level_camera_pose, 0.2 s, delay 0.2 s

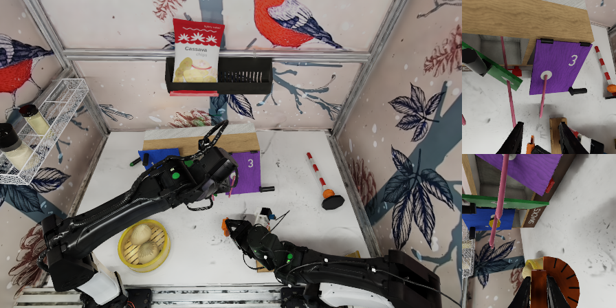R 7 742 312, -61 39 68, 36 91 -20, 15. L -29 599 395, 21 75 63, 96 -27 1, 35. Camera 883, 1 77 63, 100 -2 0
R502685328439539568536591480015 L493650349521575563596473501035

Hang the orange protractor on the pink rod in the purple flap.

R502675334437524574514597481000 L494654338519584550598478500036
